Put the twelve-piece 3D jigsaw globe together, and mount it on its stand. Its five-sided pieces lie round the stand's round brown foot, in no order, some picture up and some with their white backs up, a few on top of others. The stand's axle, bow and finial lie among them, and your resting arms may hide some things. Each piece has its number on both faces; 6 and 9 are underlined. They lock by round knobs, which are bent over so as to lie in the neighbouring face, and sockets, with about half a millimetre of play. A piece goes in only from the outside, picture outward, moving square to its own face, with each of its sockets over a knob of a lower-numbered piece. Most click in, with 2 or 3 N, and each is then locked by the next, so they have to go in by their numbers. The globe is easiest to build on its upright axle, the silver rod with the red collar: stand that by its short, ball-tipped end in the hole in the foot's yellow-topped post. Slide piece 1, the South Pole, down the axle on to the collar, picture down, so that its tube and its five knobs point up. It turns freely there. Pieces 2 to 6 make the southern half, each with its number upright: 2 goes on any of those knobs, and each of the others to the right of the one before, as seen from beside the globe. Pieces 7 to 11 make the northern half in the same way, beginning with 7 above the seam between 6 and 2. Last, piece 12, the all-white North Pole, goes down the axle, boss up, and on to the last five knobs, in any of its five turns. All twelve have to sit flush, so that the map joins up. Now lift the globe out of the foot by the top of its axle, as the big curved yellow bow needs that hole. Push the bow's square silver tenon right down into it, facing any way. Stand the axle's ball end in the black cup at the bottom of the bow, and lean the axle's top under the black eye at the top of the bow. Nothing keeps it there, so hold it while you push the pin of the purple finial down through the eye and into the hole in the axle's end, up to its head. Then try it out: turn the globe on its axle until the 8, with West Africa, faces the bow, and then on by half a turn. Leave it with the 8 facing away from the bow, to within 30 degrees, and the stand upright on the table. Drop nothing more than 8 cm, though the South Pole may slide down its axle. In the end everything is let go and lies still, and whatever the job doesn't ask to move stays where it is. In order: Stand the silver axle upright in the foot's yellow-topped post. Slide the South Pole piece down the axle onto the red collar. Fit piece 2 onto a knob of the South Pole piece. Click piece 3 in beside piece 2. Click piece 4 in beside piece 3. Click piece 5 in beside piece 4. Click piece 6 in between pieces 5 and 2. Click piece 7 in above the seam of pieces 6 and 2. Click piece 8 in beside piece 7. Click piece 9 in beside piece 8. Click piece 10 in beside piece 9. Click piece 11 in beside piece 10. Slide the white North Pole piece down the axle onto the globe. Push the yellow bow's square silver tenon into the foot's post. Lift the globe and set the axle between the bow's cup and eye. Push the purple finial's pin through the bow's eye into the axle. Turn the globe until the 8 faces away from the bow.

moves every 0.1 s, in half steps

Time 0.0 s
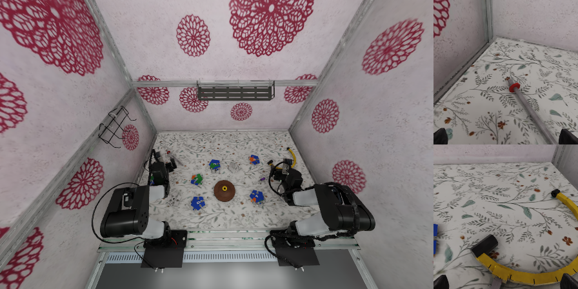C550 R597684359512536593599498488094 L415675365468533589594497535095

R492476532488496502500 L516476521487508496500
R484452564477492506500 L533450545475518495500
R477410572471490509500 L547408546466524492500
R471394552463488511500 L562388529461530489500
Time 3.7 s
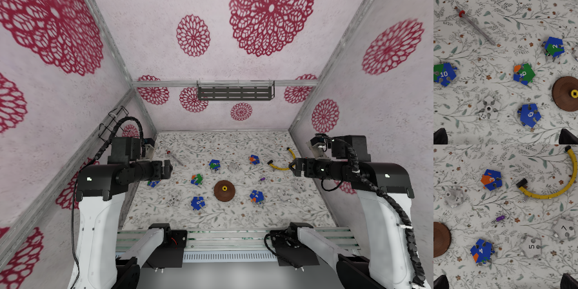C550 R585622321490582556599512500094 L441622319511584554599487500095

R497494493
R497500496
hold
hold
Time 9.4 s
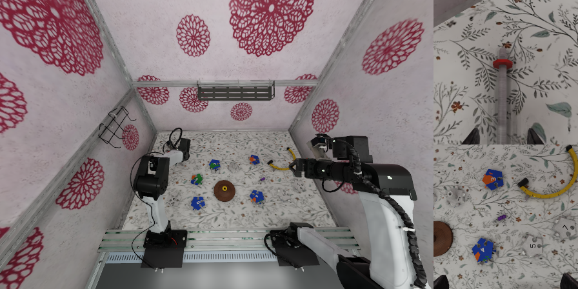C550 R584622320489582556599513500094 L425690384445568548566500575041

hold
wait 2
L487516508
L477530517
L470538522
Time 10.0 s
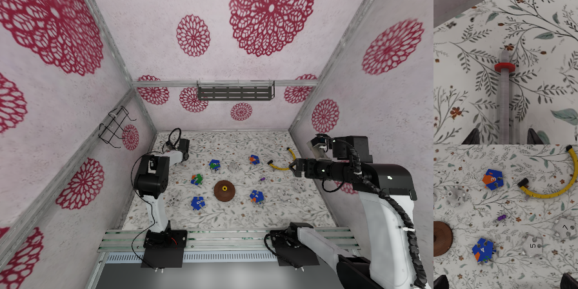C550 R584622320489582556599513500094 L422693384444568547565501576041

L481528518
L492518522
L499508527505504495500
L497510527505504495500
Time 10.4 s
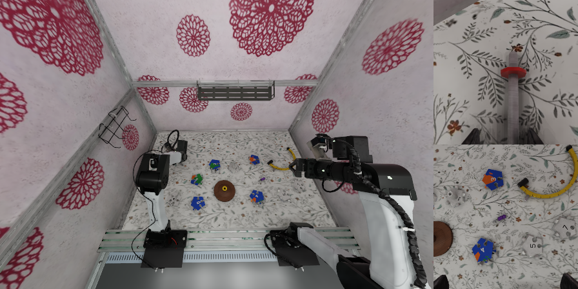C550 R584622320489582556599513500094 L418698385443568546565503576041

L497508525505504495500
L499502529507504495500
L502498530507504495500
L506496529507506493500
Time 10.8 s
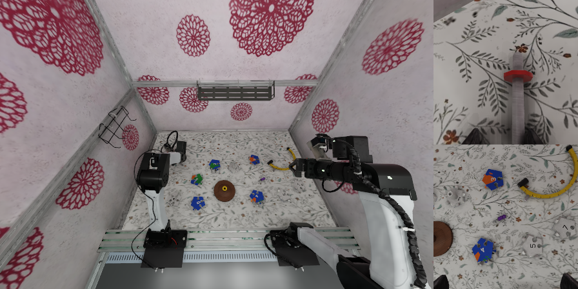C550 R584622320489582556599513500094 L416700386442568546564504576041

L503500528505506493500
L503502526505504493500
L504502524503504493500
L508502519503504493500
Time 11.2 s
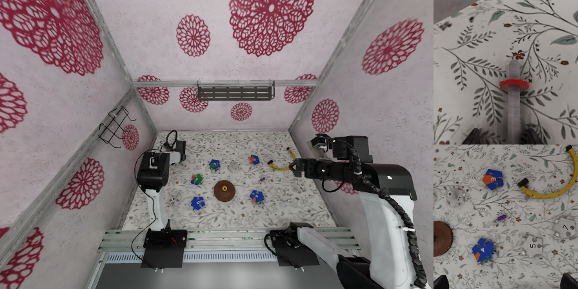C550 R584622320489582556599513500094 L415700388442567547564502576041

L509502515501506494500
L509502515501506494500
L509502515501504494500
L510502512501504494500
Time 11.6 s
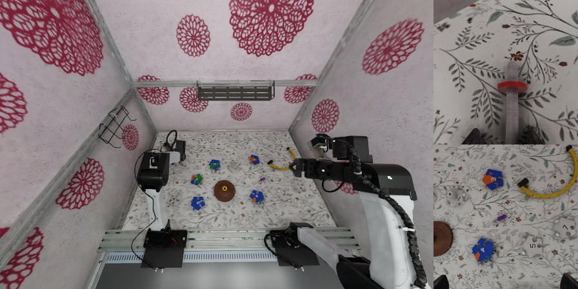C550 R584622320489582556599513500094 L416700389443567547565502576041

L510502510501504494500
L507502507501504496500
L505502503
L505502503
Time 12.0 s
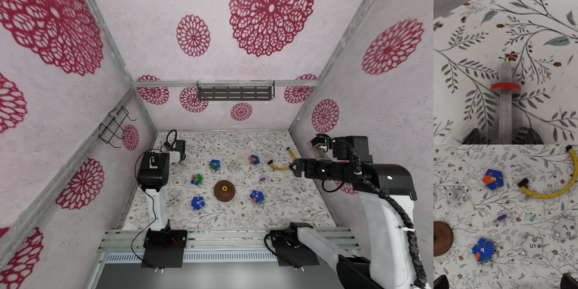C550 R584622320489582556599513500094 L416700390444568548566500575041

L504502501
hold
hold
L502502500500500498460
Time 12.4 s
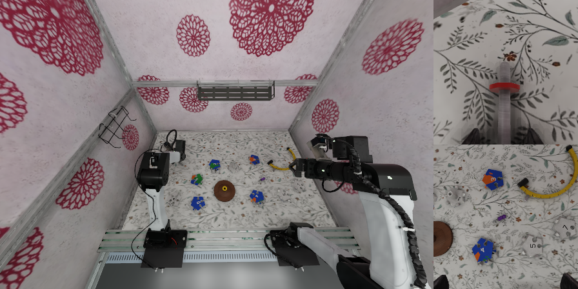C550 R584622320489582556599513500094 L416700390445568549566500575041

L502502500500500498460
L502502500500500498482
L502502498498500500492
L502502498498500500492
L502502498498500500492
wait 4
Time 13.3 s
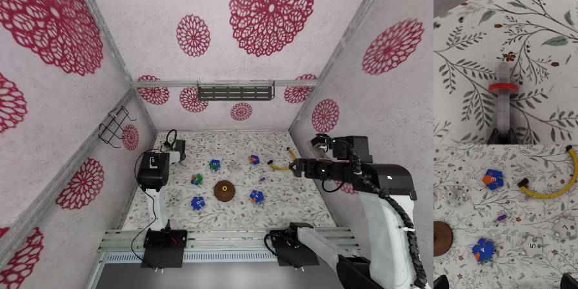C550 R584622320489582556599513500094 L416700390445568549566500575009

L500478498
L499456496
L509436496499500496492
L520418498503502493492
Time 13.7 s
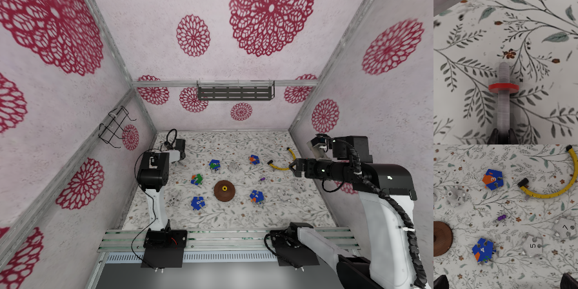C550 R584622320489582556599513500094 L417700389446571546567503574009

L544408496505506485492
L565400498508508476492
L584404494508510468492
L592414489506510464492
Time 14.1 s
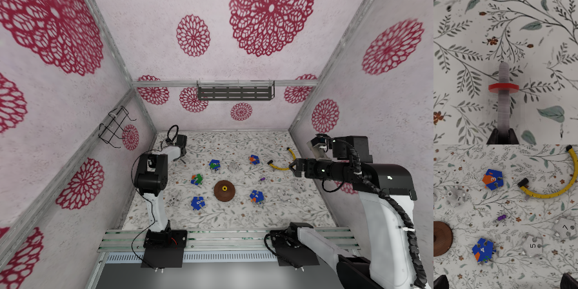C550 R584622320489582556599513500094 L426692388458578546571496571009

L578428483504506467492
L577432475502504467492
L578430469502504465492
L575426468502504467492
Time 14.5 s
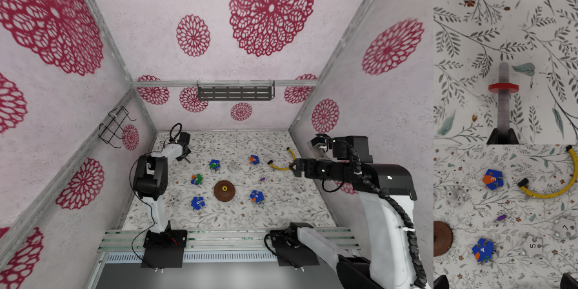C550 R584622320489582556599513500094 L437689384471586543572490568009

L577418465502502467492
L577416463502502465492
L575420457500502465492
L572422450496502466492
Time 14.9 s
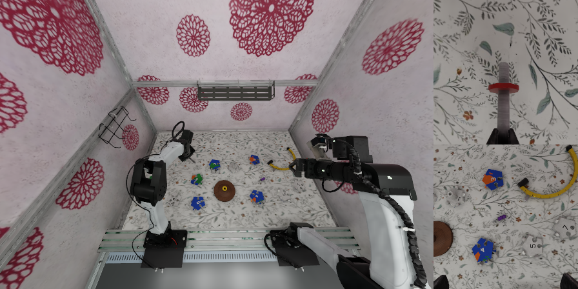C550 R584622320489582556599513500094 L450682377489592538571480567009

L571422446494500467492
L571422442494500467492
L551432458498498476492
L550436454496498476492
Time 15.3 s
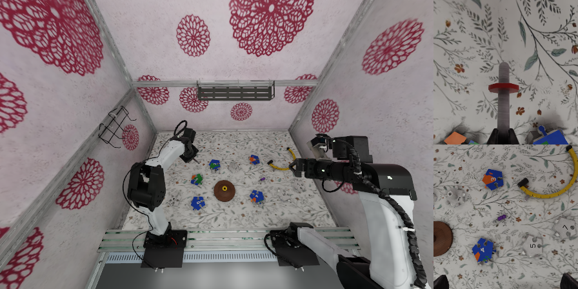C550 R584622320489582556599513500094 L459676370503595531569476568009

L554438451493498475492
L560436442492498471492
L569436436490498467492
L573440435487498466492
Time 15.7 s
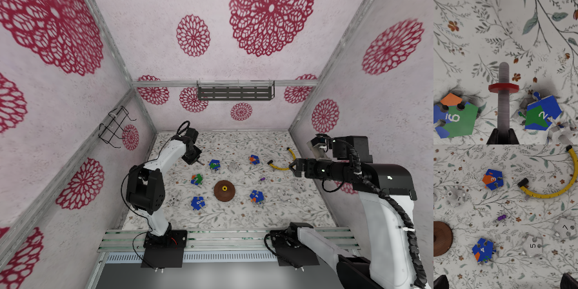C550 R584622320489582556599513500094 L468673362514596523566474570009

L565448445488498470492
L569460444482496469492
L573466444480496467492
L564466453482496471492
